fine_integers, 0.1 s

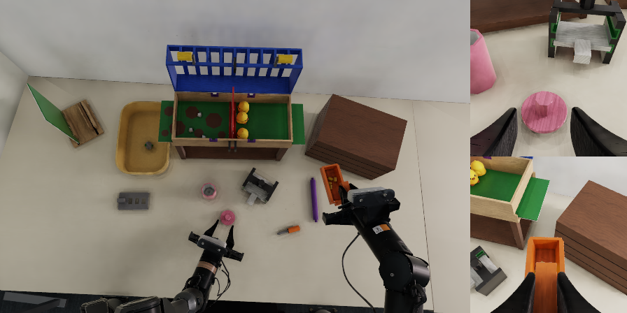R 334 -278 297, 74 19 -64, 25 -97 0, 16. L 251 -1 40, 84 -29 -46, -32 -95 0, 40. Camera 195 -3 1002, 28 -2 -96, 5 -100 3
33388,-27754,29736,-27331,-3474,-12733,1577,25134,-97,4033,25129,-4156,15313,3999

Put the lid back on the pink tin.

33380,-27748,29731,-27326,-3484,-12762,0,26352,-588,3670,25082,-4354,15269,4000
